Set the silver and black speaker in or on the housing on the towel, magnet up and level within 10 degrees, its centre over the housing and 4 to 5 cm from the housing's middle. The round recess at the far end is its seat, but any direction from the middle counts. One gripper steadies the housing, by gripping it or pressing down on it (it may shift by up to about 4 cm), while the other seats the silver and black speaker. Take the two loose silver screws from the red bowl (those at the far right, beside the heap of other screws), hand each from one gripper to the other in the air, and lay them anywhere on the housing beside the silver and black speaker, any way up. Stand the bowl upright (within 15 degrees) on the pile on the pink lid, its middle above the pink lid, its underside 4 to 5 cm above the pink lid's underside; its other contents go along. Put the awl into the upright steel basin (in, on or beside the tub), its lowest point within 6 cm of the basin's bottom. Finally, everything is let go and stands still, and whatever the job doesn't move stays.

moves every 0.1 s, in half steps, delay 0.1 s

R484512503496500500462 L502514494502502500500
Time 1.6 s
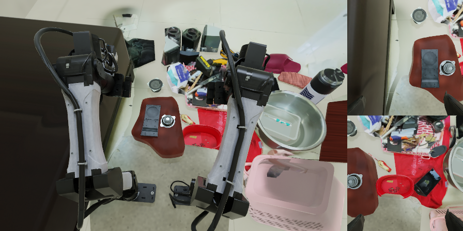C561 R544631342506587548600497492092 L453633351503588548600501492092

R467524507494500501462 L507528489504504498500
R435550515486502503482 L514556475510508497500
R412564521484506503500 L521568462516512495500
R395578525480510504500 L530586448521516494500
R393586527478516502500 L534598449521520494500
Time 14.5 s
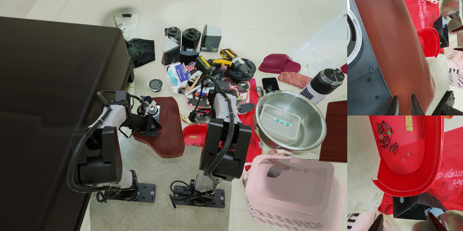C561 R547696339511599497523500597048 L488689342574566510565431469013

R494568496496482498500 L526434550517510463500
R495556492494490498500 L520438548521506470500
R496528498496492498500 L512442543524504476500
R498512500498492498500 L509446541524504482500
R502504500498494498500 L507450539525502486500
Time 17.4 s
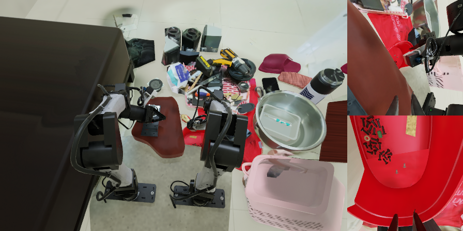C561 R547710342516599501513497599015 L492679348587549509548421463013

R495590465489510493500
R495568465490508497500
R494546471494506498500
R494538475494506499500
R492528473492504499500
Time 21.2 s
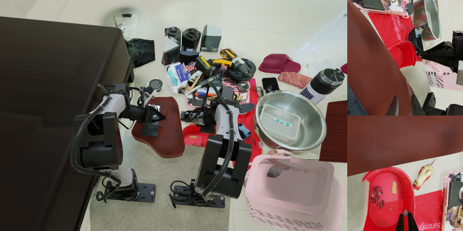C561 R522689346456586528508473596003 L492680348587549509548421463013

R357464510520486570500
R395464503511492555500
R422468495504494545500
R453472492499496532500
R471474491498496522500
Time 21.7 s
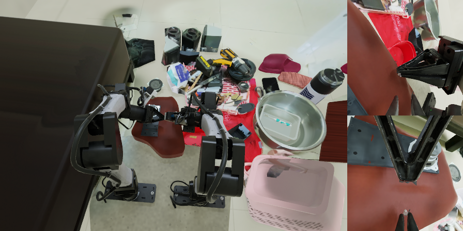C561 R501687350431563534510462592003 L492680348587549509548421463013

R482476494499498516500
R486480495501498512500
R488480497501496510500
R488482495503496510500
R492482497503496508500
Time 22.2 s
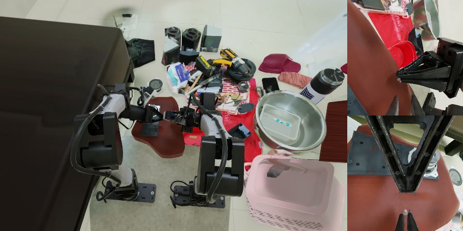C561 R499686349427560533512464592003 L492680348587549509548421463013

R494488498
R498494500
hold
hold
hold
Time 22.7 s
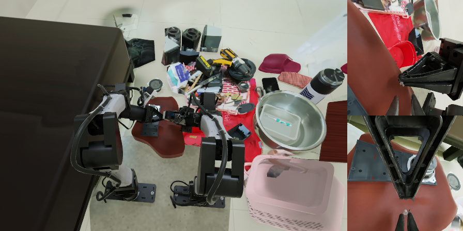C561 R498684349425557533512463592003 L492680348587549509548421463013

hold
L508510501
L518518504
L520520498
L521520494492498499500
L517516493492498499500
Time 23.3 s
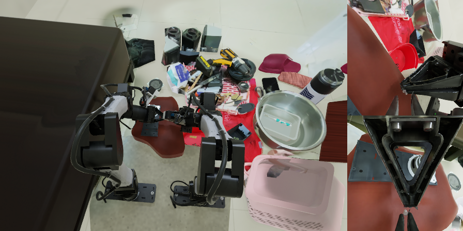C561 R498685349425557532512464592003 L494681350587549510548422460013

L515514493490498499500
L508508495492498499500
L504506494494498499500
L502506496
L502504494
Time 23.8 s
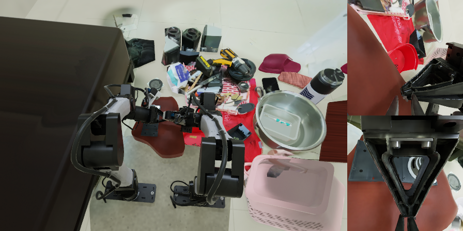C561 R498685349425557532512463592003 L496683349587549510548421462013

L502504496
L502504494
L502504496
L502504496
hold
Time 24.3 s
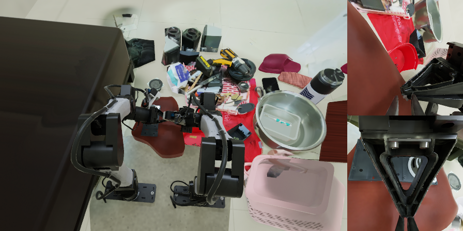C561 R498685349425557532512463592003 L496683349587549510549421463013

hold
hold
R498496502
R498496502
R498496502
hold
R500496502
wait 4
L500500500500500500495
L500500500500500500495
L500500500500500500495
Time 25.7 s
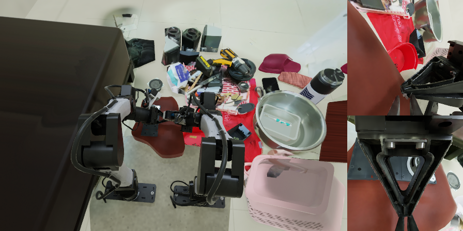C561 R498685349426558533512463592003 L497683349587549509548421463009

L498502502500500502495
L498502502500500502495
L496502502
L496502502
L496502502
L498502504500500502509
L498502504
L498502504
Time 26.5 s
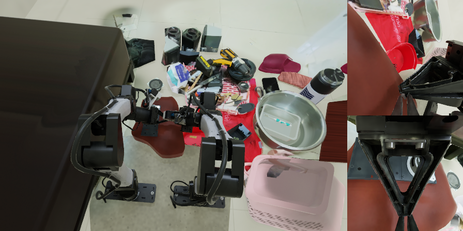C561 R498685349426558533512463592003 L497683349587548509548420463004

L498502504
L498502504
L498502504
L498502504
L500502504
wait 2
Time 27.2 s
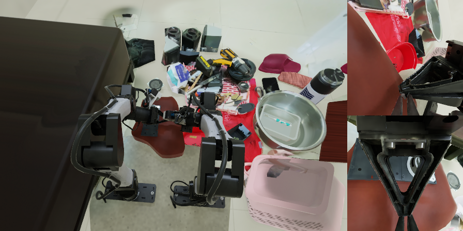C561 R498685349425558533512463592003 L497683349587548509548420463004

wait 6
R498498500500500500518
R498498500500500500518
R500500500500500498509
R504506500 L502494498
R504506500 L502494498
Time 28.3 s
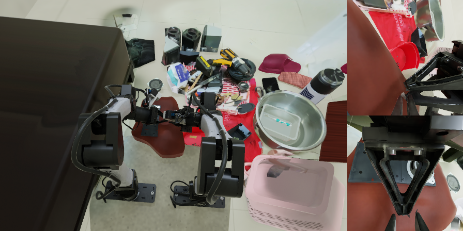C561 R497684349424556532512463592020 L496684349586550509550421464004

R504506500 L502494498
R504506500 L504494498
R504506500 L504494498
R504506500 L488488497500500498500
R504504500 L474482496500498502500
R524500498501502494500 L464482499502494518500
R545496494499504494500 L459486507507488535500
R581502493495504469500 L449490508507480563500
R609506495492502447500 L439492507501472582500
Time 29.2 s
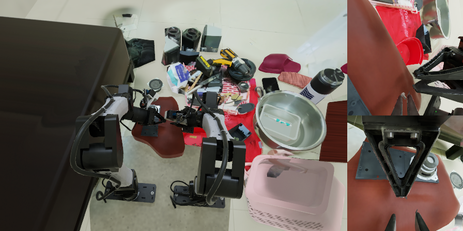C561 R500683346425559529512469594020 L492684347580559510558426466004

R636518502492500423500 L437500507497468586500
R656532501486500406500 L435508509497464584500
R669544492477502396500 L439514509496466568500
R676550487469504391500 L445510509499470556500
R668556482468504399500 L455510510502474542500
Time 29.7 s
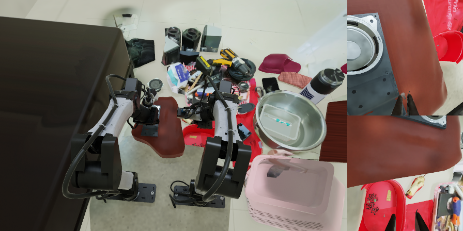C561 R523682347460588524501474597020 L484686346544589515588460475004

R656556479468506407500 L465514509503480532500
R622570476470506425500 L475518508504484520500
R594578478475504440500 L482526502503486512500
R556596477481502460500 L487524493499490508500
R523614464478502476500 L489516487496492506500
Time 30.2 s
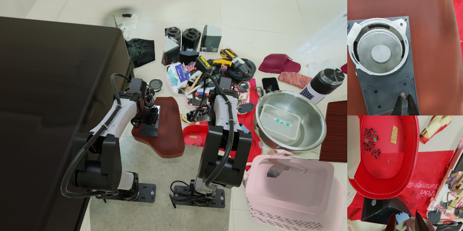C561 R545691347506599515495485599020 L480689349529594520595475480004

R507602460479502486500 L491508491498492506500
R503582462483502493500 L493508491498492504500
R507554466487504493500 L493508491498492504500
R507540468486502495500 L493506491498494504500
R507532470486502495500 L495502494498494504500
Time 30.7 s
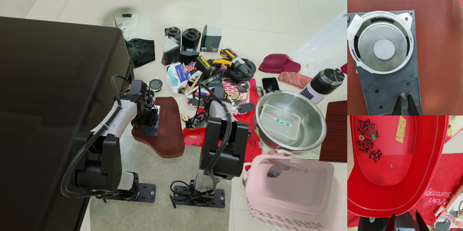C561 R545703346511599512494488599020 L479691348528594519595476482004

R506532472486502495500 L496500498
R506530472486502495500
R506530472486502495500
R506524476490502497500
R505514486494500498500
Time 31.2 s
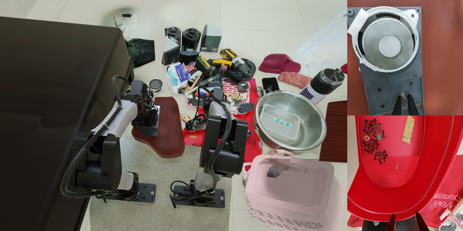C561 R545706344512599508495493600020 L479691348526595519596477485004

R502506494
R502502496
hold
hold
hold
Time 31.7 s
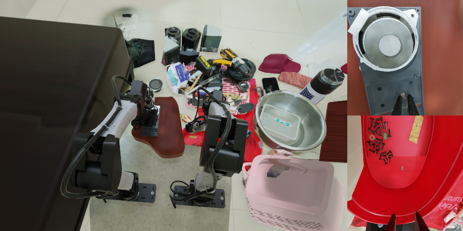C561 R546707342513599506495495600020 L479691348526595519596477485004

hold
R496522500500500500494 L500500500500502498514
R492546501500500500494 L500500500500502498509
R488574495 L505472506508502497500
R487590491 L509444515514504495500
R489576489 L513442517513506485500
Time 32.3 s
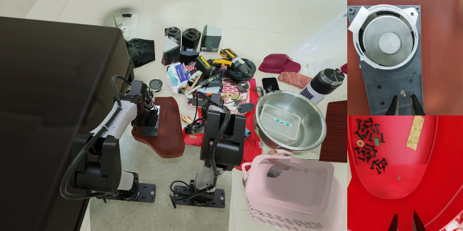C561 R545716344514599508494492600015 L479690347526595519596477485014

R491556489 L518448522512510477500
R492534495 L531464515508518456500
R494526499 L539472511505524440500
R494514498 L551476508505530422500
R494506498 L562482503501536412500
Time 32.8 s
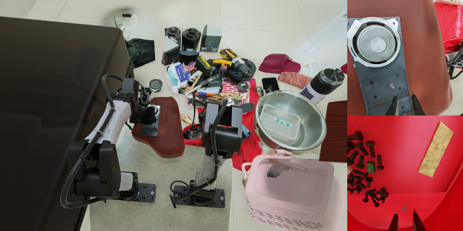C561 R544726342513599507494494600015 L481684348545587521589459479014

R496502500 L564482501503536414500
R496500502 L560474499509532420500
L548470500512524435500
L534472501510518449500
L520480504507510464500
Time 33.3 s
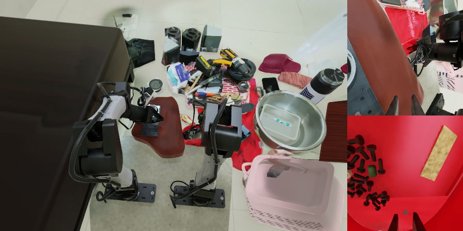C561 R544727342513599506495494600015 L490682348579560510559427466014

L511486507506506476500
L505490508503502484500
L503496508501502488500
L501498508501500490500
L501498510501500490500
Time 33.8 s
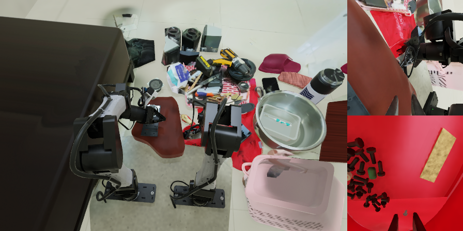C561 R544727342513599506495494600015 L492680347585552508551423463014

L499496508501500492500
L499496506
L499496508
L499494506
L499496506
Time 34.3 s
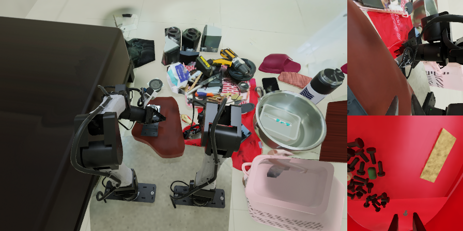C561 R544727342513599506495494600015 L492680348587549508548420463014

L500498504
hold
hold
R500500502502500500495
R500500502502500500495
R500500500500500500495
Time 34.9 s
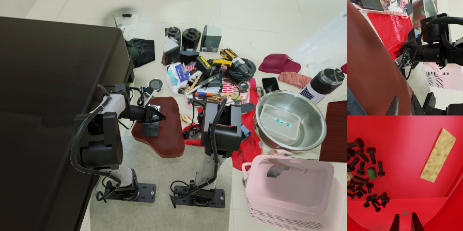C561 R544727342513599506495494600011 L492680348587548509548421462014

R500500500500500500495
R500500500500500500495
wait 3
R503474516506500499509
R505448533512500499500
R505420533514500499500
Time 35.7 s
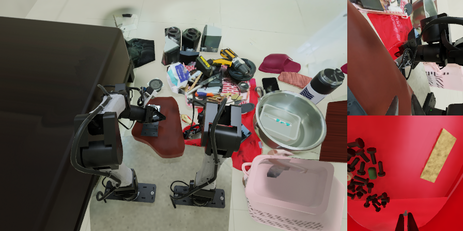C561 R543727342513599506495495600003 L492680348587548509548421462014

R505398531516500497500
R500378518514500503500
R495366510509500509500
R481372514515498531500
R464386519524496552500
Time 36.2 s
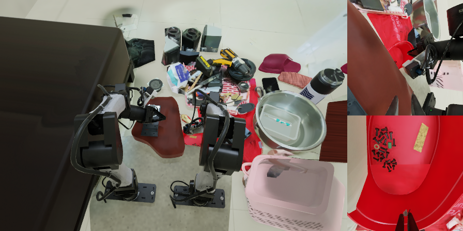C561 R543707341511599505495496600003 L492680348587548509548421462014

R440398521530492573500
R418400525537490583500
R385412536541488588500
R358422538543488590500
R341440535539490588500
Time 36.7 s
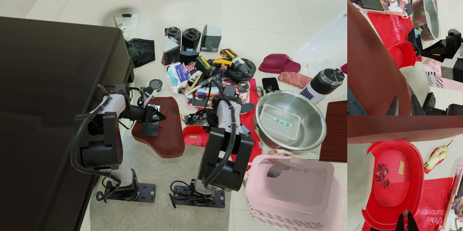C561 R532691344470594518500481598003 L492680348587548509548421463014

R329456524531492585500
R343468507520494576500
R364470496510496569500
R401470490503500554500
R425474486498500544500
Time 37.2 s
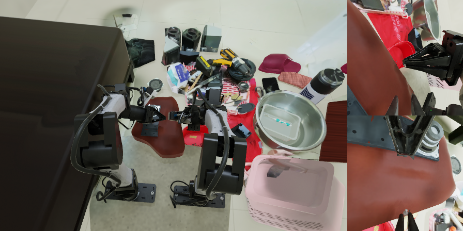C561 R505688351435568534506460592003 L492680348587549509548421463014

R455476486495502530500
R475480486494500522500
R485482487497500514500
R489482489501498512500
R491484489501498510500
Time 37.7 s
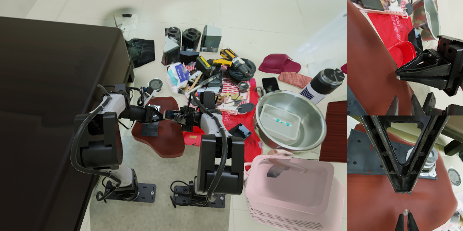C561 R499686350428561533512463592003 L492680348587549509548421463014

R491484489501498508500
R493488493501498506500
R494492496
R498498496
hold
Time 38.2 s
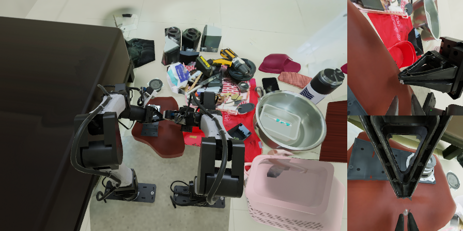C561 R498684349425558533512463592003 L492680348587549509548421463014

hold
hold
hold
L508508503
L518514506
L522518504
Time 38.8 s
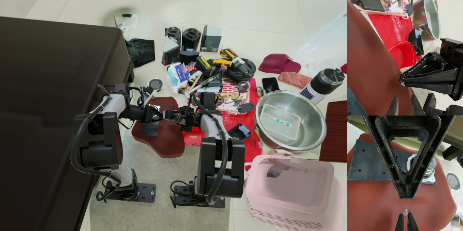C561 R498684349425558533512463592003 L492680349587549510548421461014

L523524494492498499500
L517526485488498499500
L516526481486498501500
L509520483490498501500
L505518484490500499500
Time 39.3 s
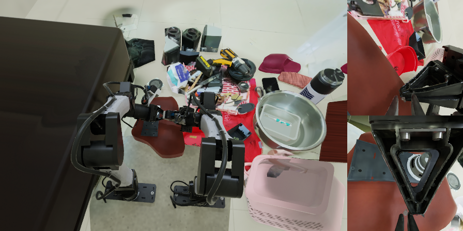C561 R498684349425558533512463592003 L496681351587548510548422460014

L501516484492500499500
L503514486494500499500
L503514486494500499500
L503514486494500499500
L501510488
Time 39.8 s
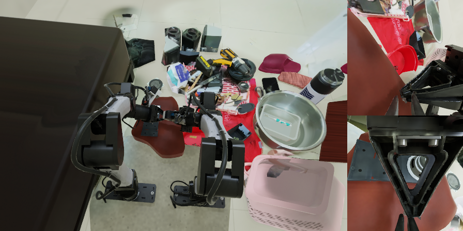C561 R498684349425558533512463592003 L496682350587549510549421462014

L501506492
L500504496
L500502496
hold
hold
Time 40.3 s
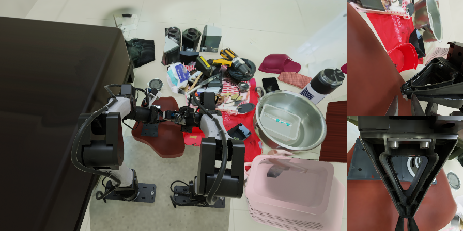C561 R498685349426558533512463592003 L497683349587549509548421463014

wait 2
L500500500500500500495
L500500500500500500495
L500498502500500500495
L500500502500500500495
L498500502500500502495
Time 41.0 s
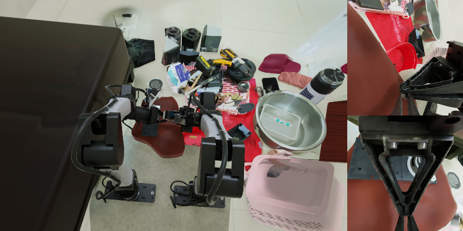C561 R498685349426558533512463592003 L497683349587548509548420463005

hold
hold
L498500504502500502509
hold
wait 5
R498498500500500502533
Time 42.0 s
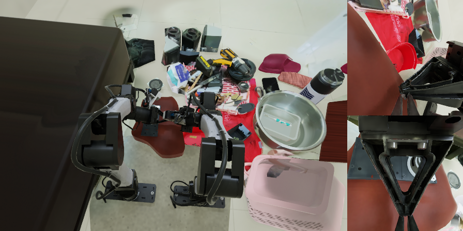C561 R498685349426558533512463592003 L497683349587548508548420463005

R498498500500500502533
R498500500500500502517
R504504502 L504494500
R506506502 L504494500
R504506502 L504494500
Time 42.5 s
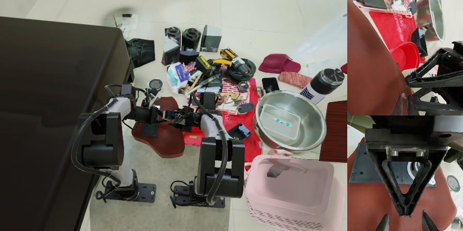C561 R497684349424556532512463592036 L496684349586551509550422463005

R504506502 L504494500
R504506502 L504494500
R506506502 L488488499500500498500
R504506500 L474482498500498500500
R524500496 L458486500502492520500
R543494492496502496500 L447492506505488537500
